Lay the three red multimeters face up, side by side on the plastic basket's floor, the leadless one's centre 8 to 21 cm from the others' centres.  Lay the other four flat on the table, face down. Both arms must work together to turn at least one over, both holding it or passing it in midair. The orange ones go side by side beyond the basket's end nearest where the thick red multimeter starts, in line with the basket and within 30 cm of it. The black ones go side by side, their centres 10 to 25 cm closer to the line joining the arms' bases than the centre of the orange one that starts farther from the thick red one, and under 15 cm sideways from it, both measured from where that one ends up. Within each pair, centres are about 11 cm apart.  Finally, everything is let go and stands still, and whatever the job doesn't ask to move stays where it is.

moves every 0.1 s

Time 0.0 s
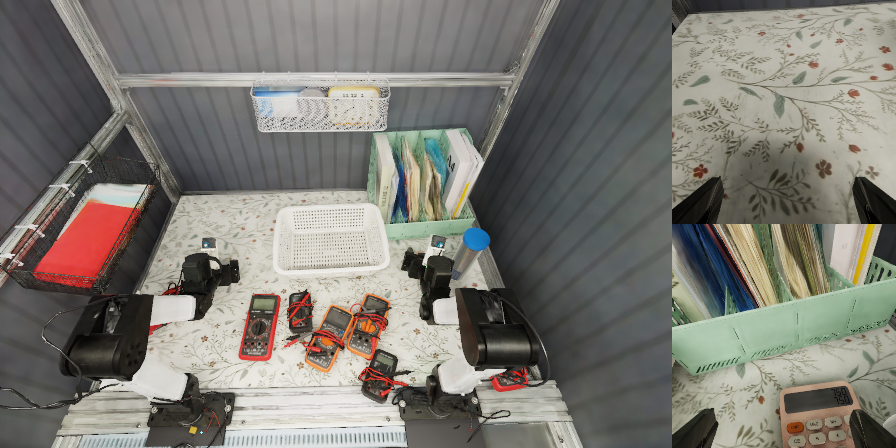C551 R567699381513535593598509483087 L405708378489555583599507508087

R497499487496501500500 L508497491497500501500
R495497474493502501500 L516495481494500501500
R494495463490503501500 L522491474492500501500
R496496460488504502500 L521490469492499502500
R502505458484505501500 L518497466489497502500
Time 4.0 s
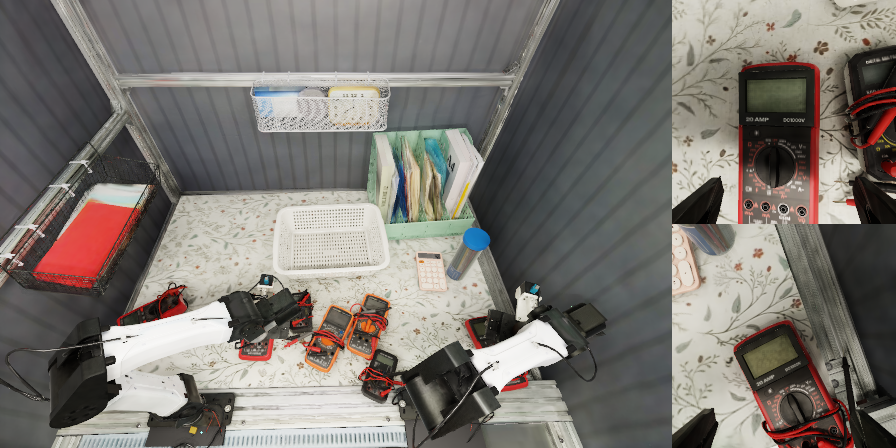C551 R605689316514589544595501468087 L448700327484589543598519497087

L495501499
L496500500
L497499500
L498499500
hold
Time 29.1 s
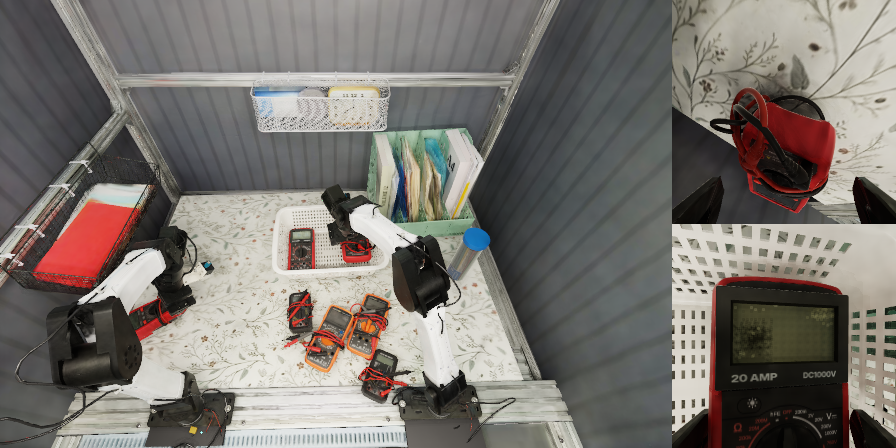C551 R513698396517589542597478507087 L381700343461592499564526427087

R499497499
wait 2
R500502499
R500502499
R500502499
R504507501 L496502498500504500500
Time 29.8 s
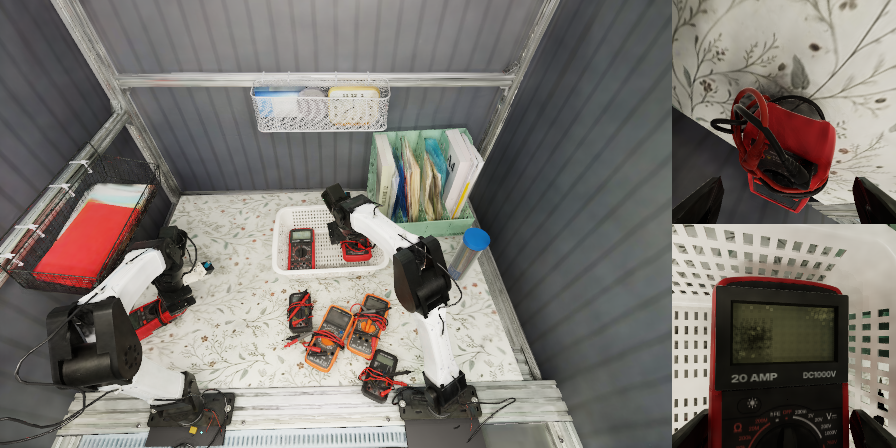C551 R513697396517589543597478507087 L381700343461592499564526427087

R508513504499499500490 L491504496500508500500
R508520504 L488507495500510500500
R506525504 L489511492499511500500
R502527502501499501490 L493516495499509499500
R499528501503499501490 L497519497499507498500
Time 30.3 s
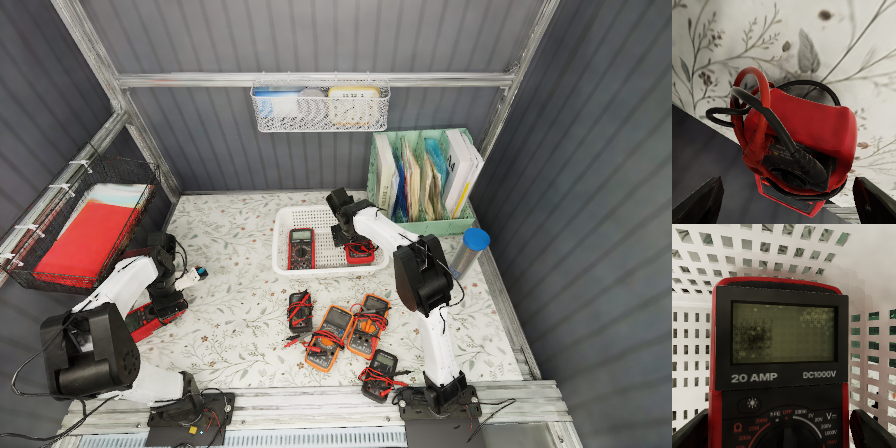C551 R516704397517589543597478508087 L375702342459591502557527423087

R498526499 L499520500500505498500
R498518501503500501490 L499521500500504498500
R497507504504500502490 L501518499500503498500
R497505504503500502490 L501519498499502498500
R499505502 L502520498499501497500
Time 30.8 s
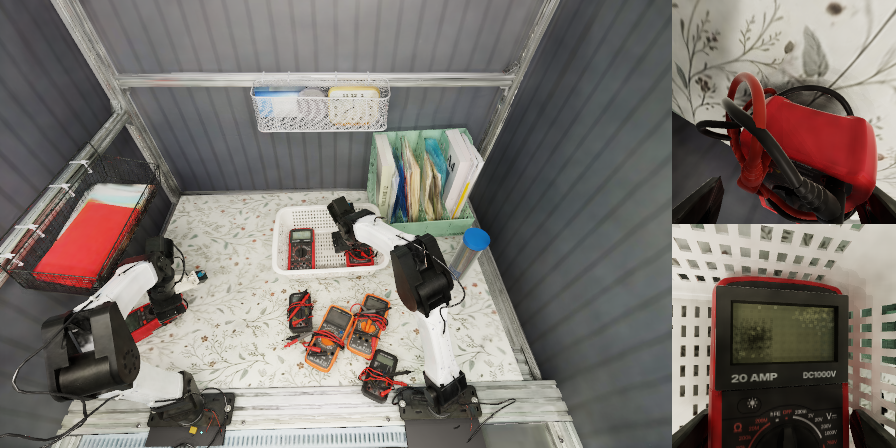C551 R516709397516588544597479507087 L373706342459591505555529422087

R500506500 L502521496498501497500
R500506499 L502519497498501497500
R500507498 L503518497498501497500
R500507498 L503518497498501497500
R500507498 L502520496498501497500
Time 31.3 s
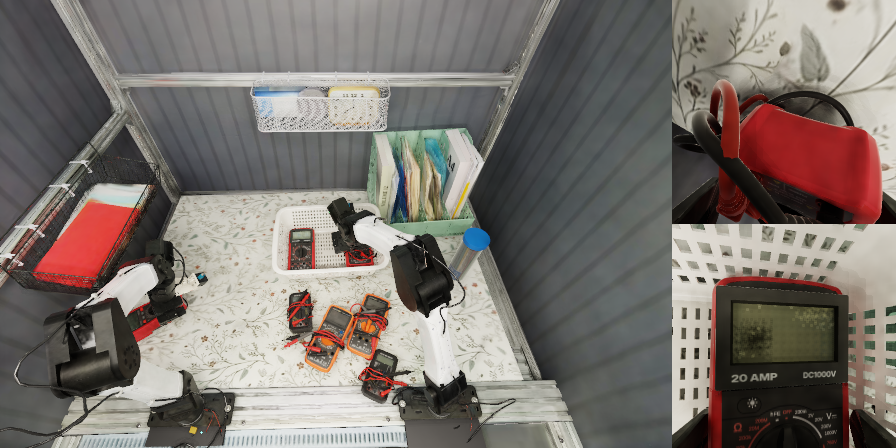C551 R516710397516588545597479507087 L372709342459591505555529421087

R500507498 L502519496499501497500
R500506498 L503517496499501498500
R500505498 L504514497499501498500
R500505498 L505512497498501497500
R500505498 L505511497498501497500
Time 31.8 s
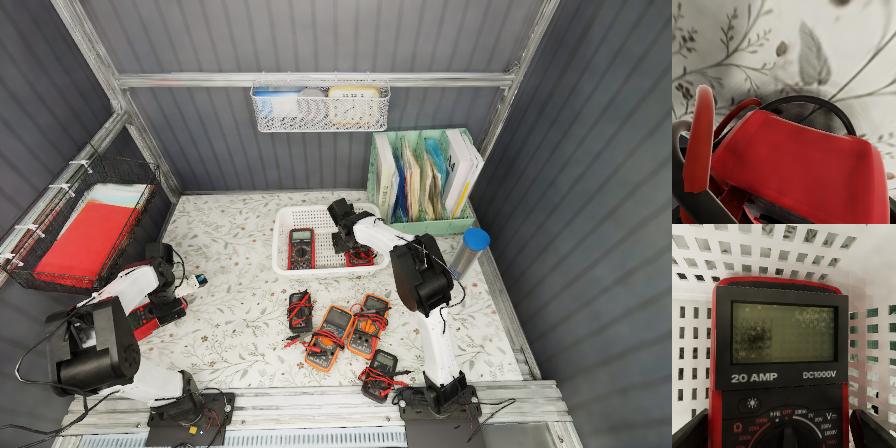C551 R516711397516588545597479507087 L372710342459591505555529422087

R500504498 L505511497498501497500
R500503499 L505511497498501497500
L504509497498501498500
L504507497
L502503498
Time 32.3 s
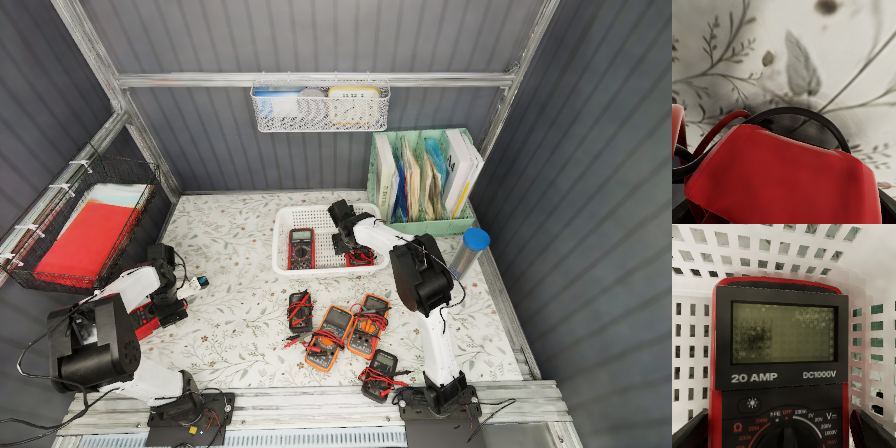C551 R516712397516588545597479507087 L373713341461592504555527421087

L502501499
hold
hold
R500500500500500500514 L500500498500500500460
L500500498500500500460
L500500498499500500460
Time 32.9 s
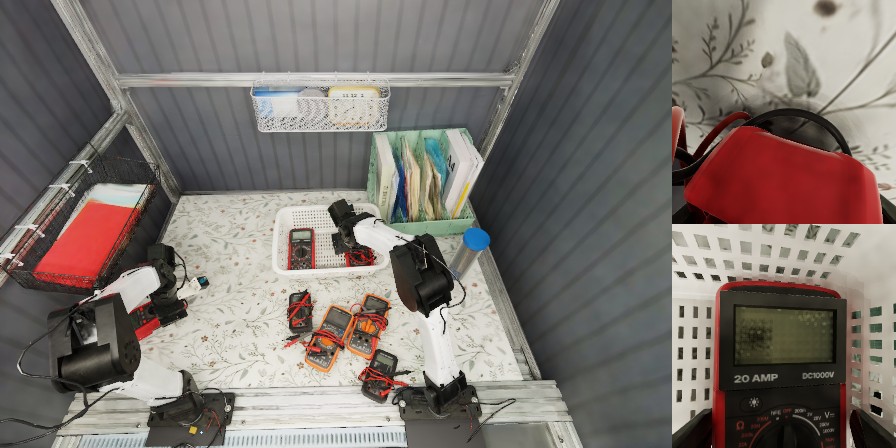C551 R516711397515588546598480507087 L373713341461592504555527421080

L501500498499500500460
R502506497 L501500498499500500460
R502508496498500498500
R502508496498500498500
R502508496498500498500
R503507497
R503507497
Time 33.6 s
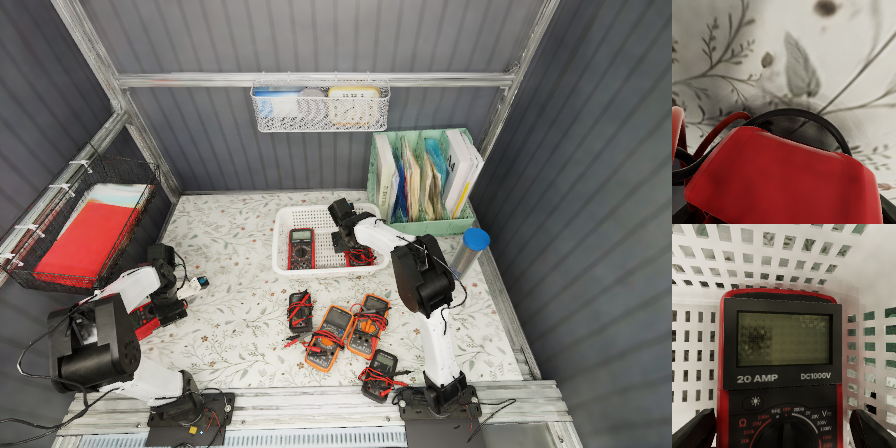C551 R516710397515587547598480507087 L373713341461592504555527421080

R502506498
R502506498
R501504499
R502504499
R501504499
R501504499
R501504499
R501504499
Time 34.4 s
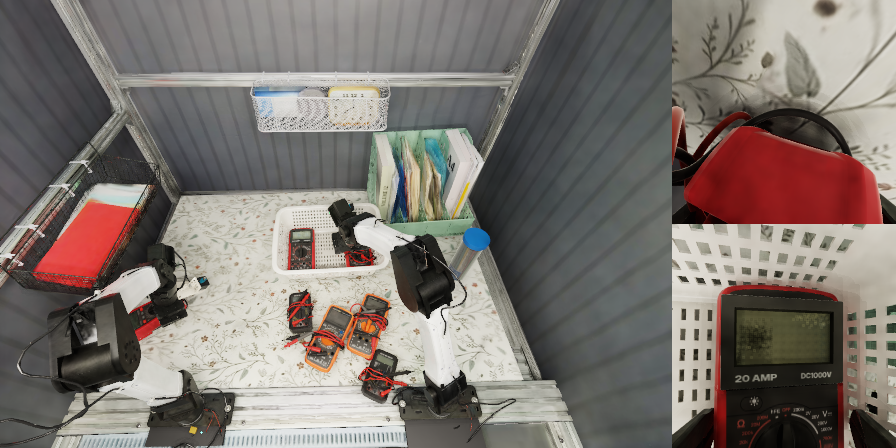C551 R516711397515587546598479507087 L373713341461592504555527421080

R501503499
hold
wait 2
R496486497 L501497500
R493473494 L502495499
R491462487499501502500 L505491500
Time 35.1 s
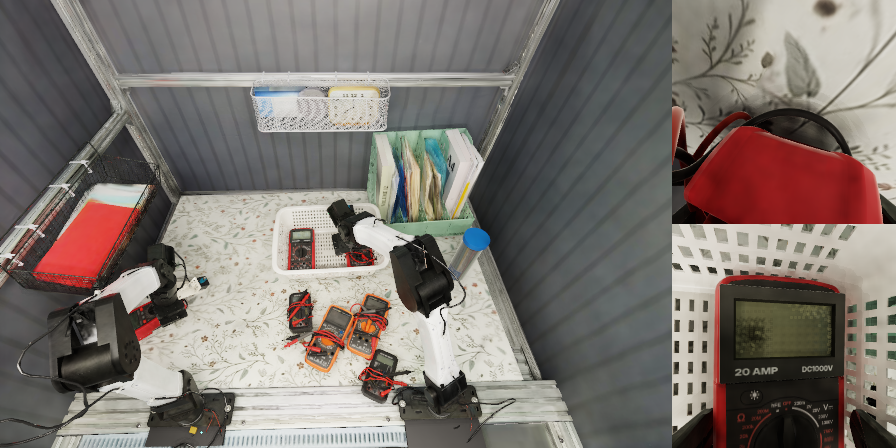C551 R516710395517588544597477508087 L373713341461592504555527421080

R491454482500503504500 L507487500
R494450475500505507500 L513485503500496500490
R496445471501507509500 L516483507501493501490
R497446468502508511500 L517482512503490502490
R497452464501508512500 L514482517504487504490
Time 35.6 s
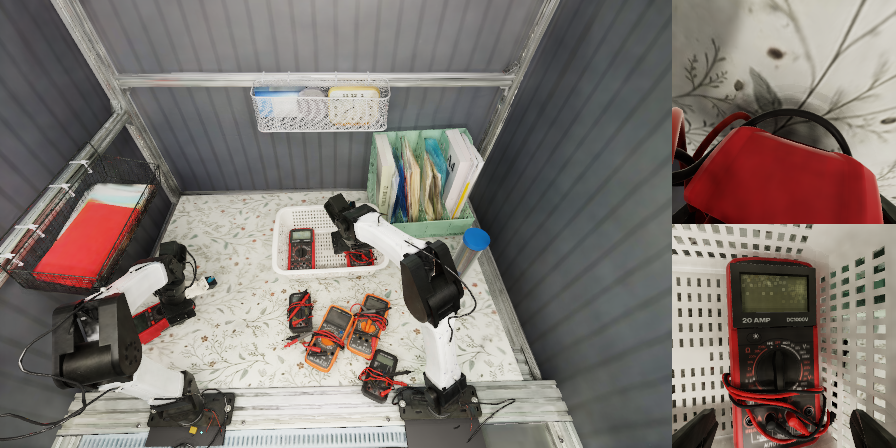C551 R516697386518590541598480503087 L380712341464593499558522421080

R498462459498508511500 L512484519504485504490
R498469455496508511500 L511484519504484505490
R499474454496508511500 L510484517504484505490
R499476452496508511500 L510484516504484506490
R500478451496509511500 L511484516503484506490
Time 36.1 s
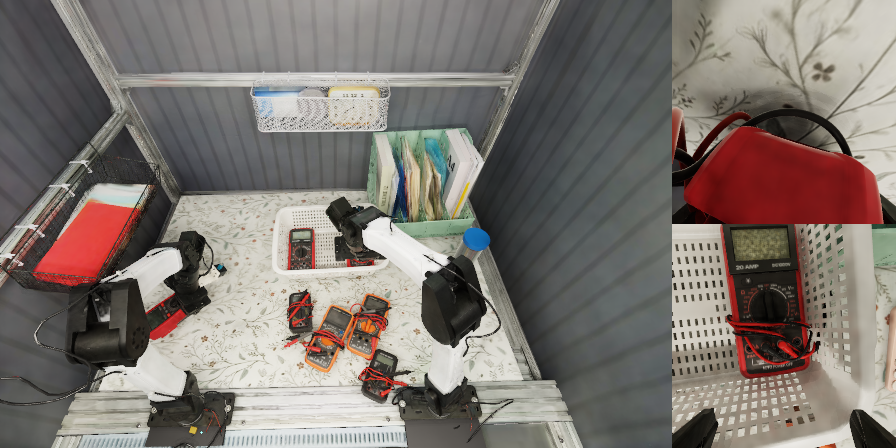C551 R518688371515592535599486494087 L388711346465593495569523431080

R499479452496509510500 L511485515503484506490
R500484451496509510500 L511486515502484505490
R500488450496508509500 L511486513502484505490
R501492450496508509500 L512486513502484505490
R500493451496508509500 L513486512501484505490
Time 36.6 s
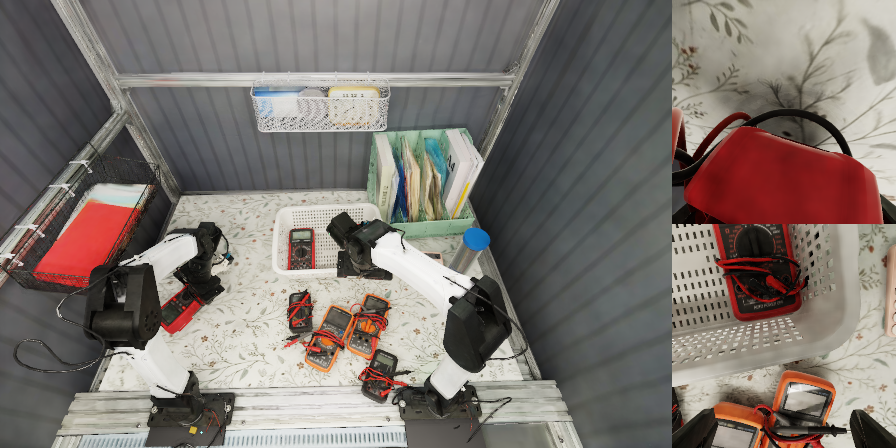C551 R519685353512595530599491487087 L395709352464593490579524444080

R500495452496508509500 L514487512501484504490
R501497452496509508500 L515487511501484503490
R501499451495509508500 L515488509500485503490
R502500451495509508500 L516488508500485503490
R502502452495509507500 L516489508499485503490
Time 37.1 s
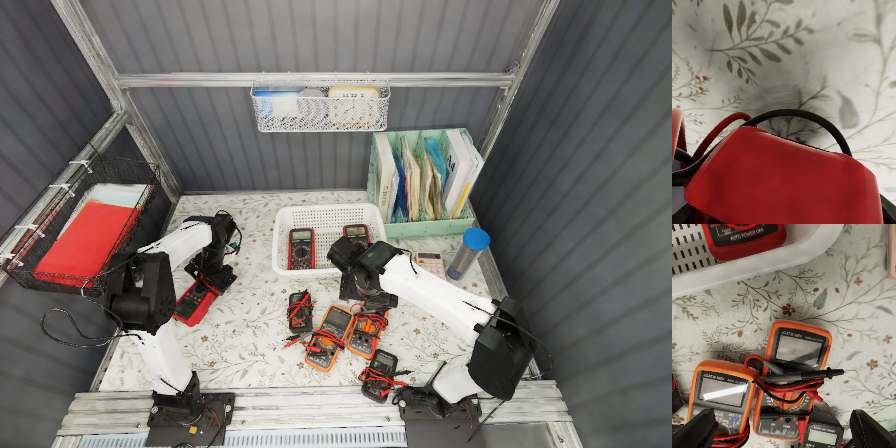C551 R520687336511596524598494480087 L402709358466593485587525458080

R503503452495509507500 L516490507499485503490
R503504452495509507500 L512492505499487503490
R503504452495509507500 L509495502499489503490
R503504452495509506500 L504497499498492503490
R503505452494509506500 L501499497498495503490
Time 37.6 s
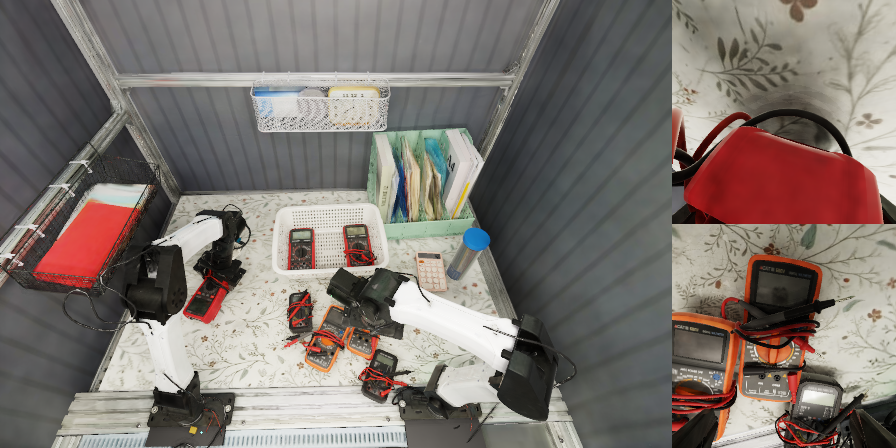C551 R521690319509598520597496475087 L407711360468593481592525469080

R505507452494510506500 L499498498498497503490
R506508452493510505500 L498498498499499503490
R506508452493510505500 L498498499
R506508453493511505500 L498499499
R506505466494510504500 L498499498
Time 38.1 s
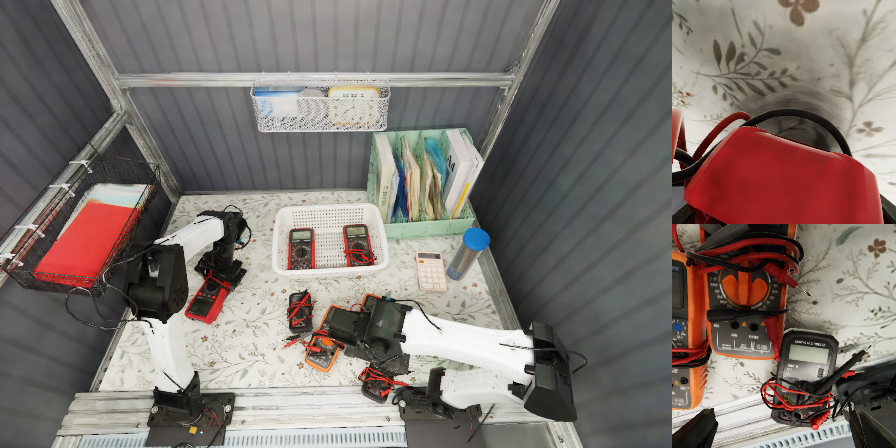C551 R522694302507599514595498470087 L407712361468593480592525471080

R506505469495510504500 L498499497
R505506472495509503500 L498499497498500503490
R505508470495507503500 L498498497
R504505477495507503500 L498498498
R503506485496506503500 L498498498
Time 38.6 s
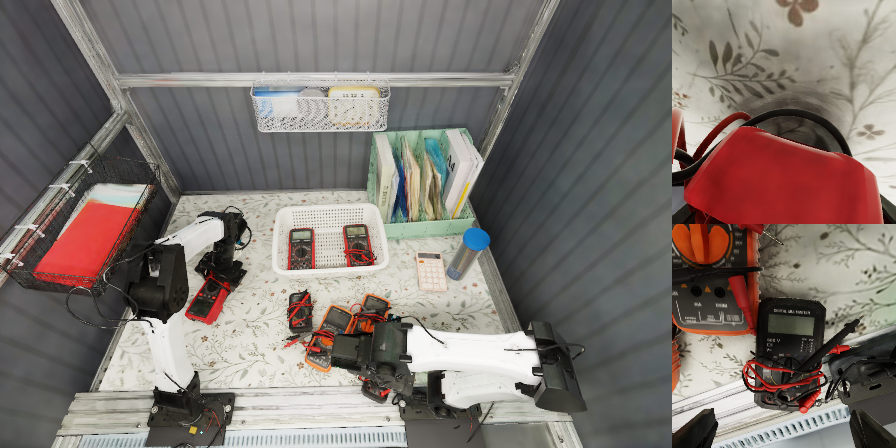C551 R524697294507599511593497464087 L407712360468593480592525471080

R501508490497505504500 L498498498
R500510492497503504500 L498499498
R498509493497502504500 L498499497
R497507493497502504500 L498499498
R497507493497502504500 L498498498
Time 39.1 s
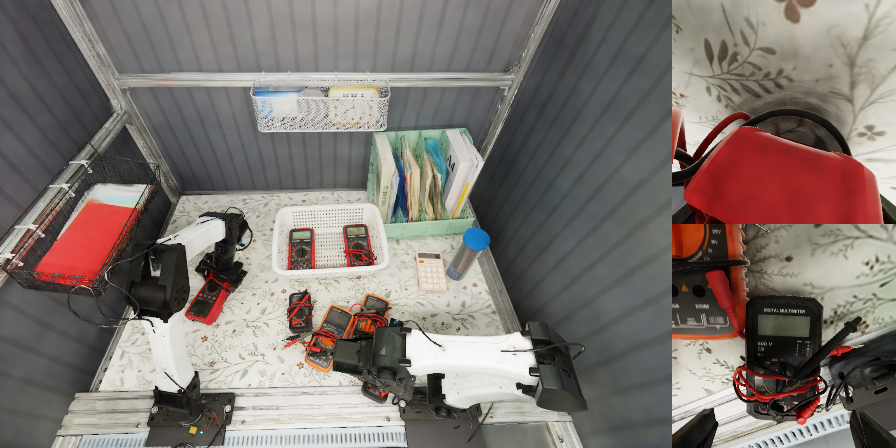C551 R525701293508599511592497462087 L407713360467592479592526470080

R498507493497502504500 L498498499
R498506493497501504500 L498498500
R497503493497501504500 L498498500
R497501494497501504500 L499498500
R497499494498501503500 L499498500
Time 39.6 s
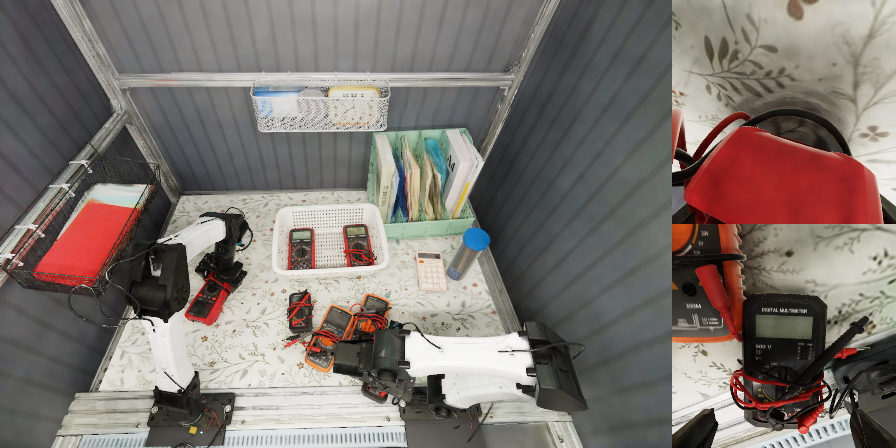C551 R525704292507599510592498461087 L407713360466592479592527471080

R498499494498501503500 L499498500
R499499494498501503500 L499498500
R499499495497501502500 L499498501
R499499496498501502500
R500499497
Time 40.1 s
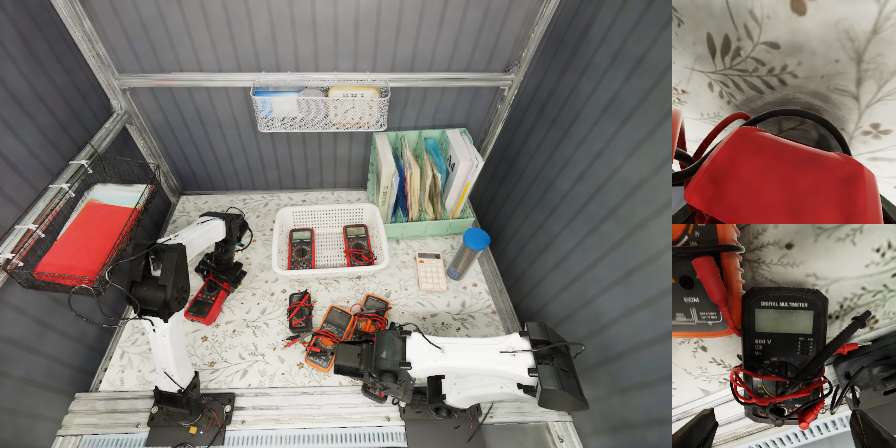C551 R525704291505599509592499461087 L407713360466592479592527471080

R500499498
hold
hold
hold
hold
L500500500500500499514
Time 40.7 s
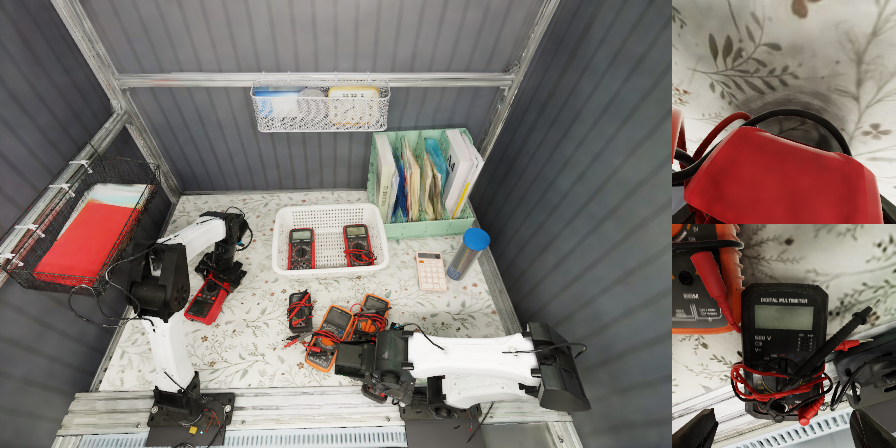C551 R524703291504600508592499460087 L407713360466592479592527471080

L500500500500500499506
L500500500500500499506
L501502502
L503503503
L503503503
L503503503
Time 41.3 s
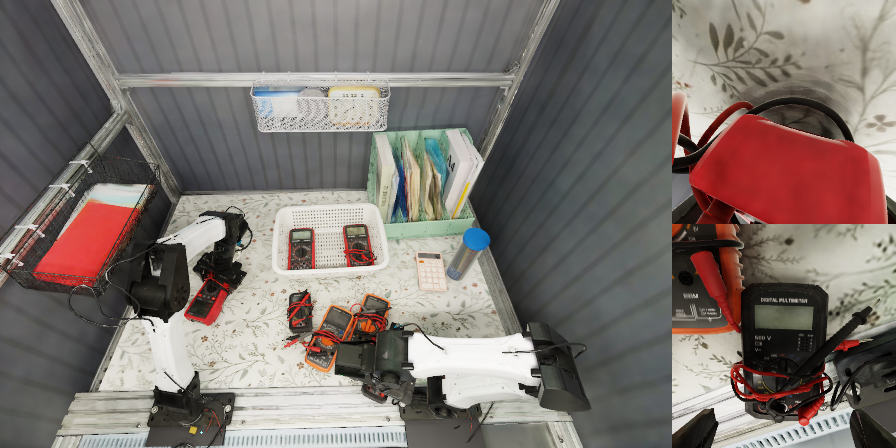C551 R524703291504600508592499460087 L406712359465591477591528469085

L503503503
L507490504503500499500
L511476505503500499500
L519475496510503501500
L527477485517505502500
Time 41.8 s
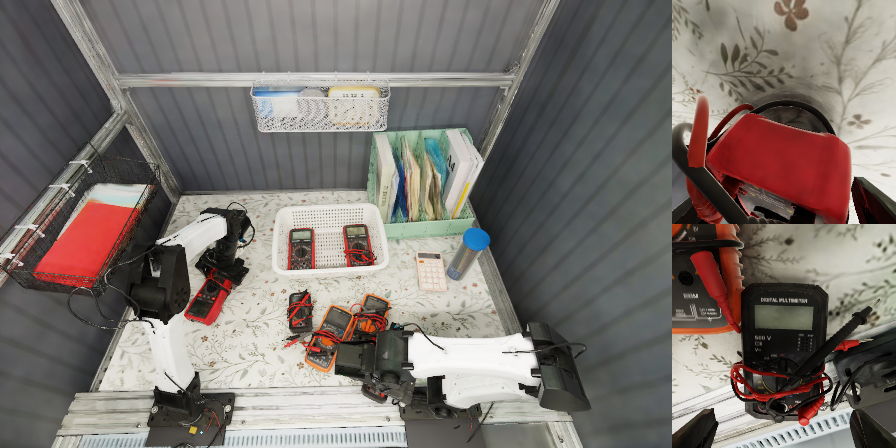C551 R524703291504600508592499460087 L410708360465592484590529468085

L523483475522505500500
L516487479525504497500
L503490491527502491500
L495491498526501487500
L492491502525502483500
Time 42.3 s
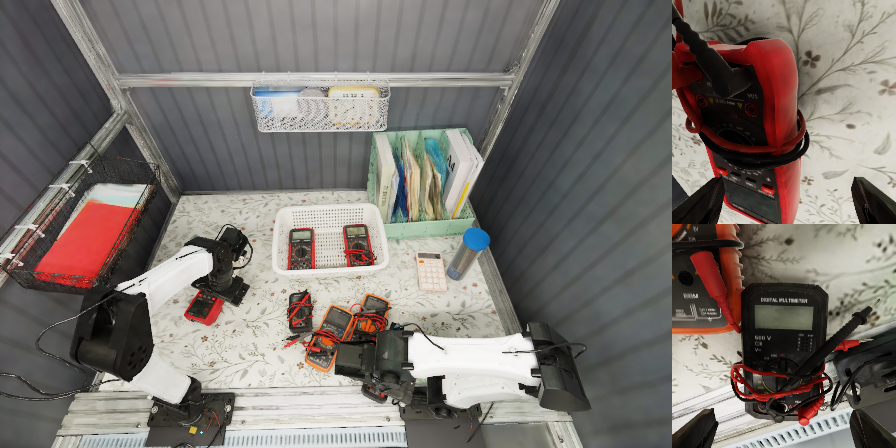C551 R524703291504600508592499460087 L413704347472596510591529470085

L492491504523503481500
L492491504522505480500
L493491504522507479500
L494492504521508480500
L496493505519508482500
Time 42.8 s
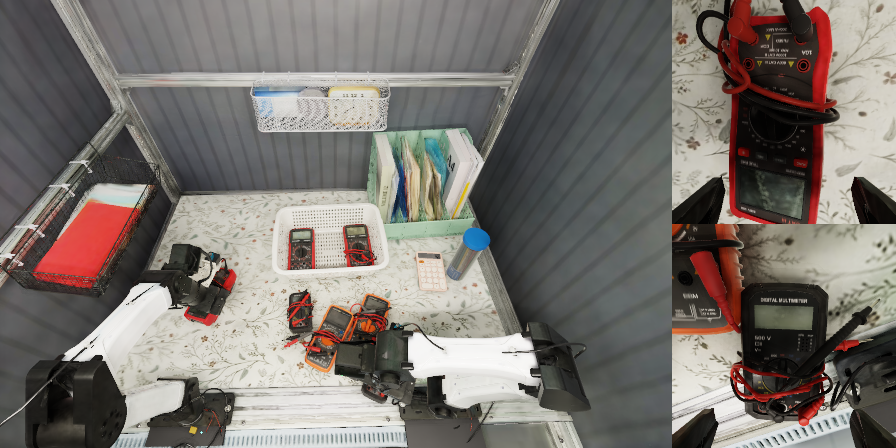C551 R524703291504600508592499460087 L406701343494595532596514476085

L499493507517509484500
L504494509513508489500
L504494508512508491500
L503494508512507492500
L500494505512506491500
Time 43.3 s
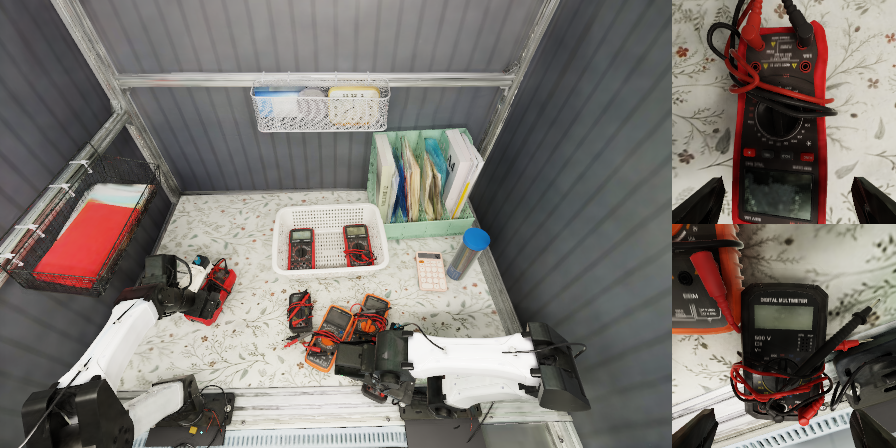C551 R524703291504600508592499460087 L404701343508590542596504473085

L498494505512505491500
L499493505512505491500
L501494506511505493500
L504494506509505495500
L505494507508505497500
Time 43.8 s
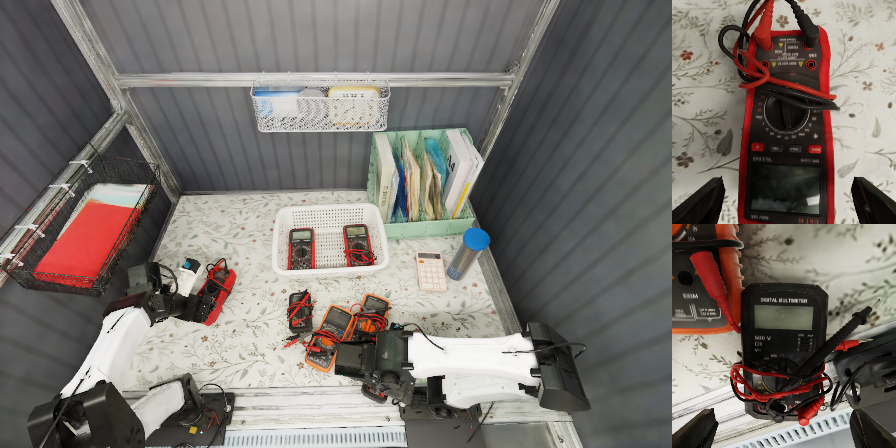C551 R524703291504600508592499460087 L402700342516586548596498472085

L504494507506504498500
L503495507506502499500
L502495507505502499500
L502496507505502499500
L502496505504501499500
